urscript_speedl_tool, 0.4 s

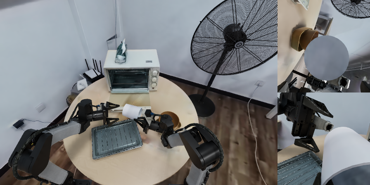R -24 685 446, -93 0 37, 37 1 93, 7. L -134 670 482, 92 22 32, 11 -93 34, 93. Camera 873, -1 72 70, 100 1 0

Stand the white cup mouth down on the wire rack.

speedl(in_tool([0.001, -0.001, 0.000, 0.02, 0.00, 0.00]), a=5) # right
rq_move(255) # right
speedl(in_tool([0.009, 0.012, 0.033, -0.01, -0.01, 0.05]), a=5) # left
rq_move(0) # left
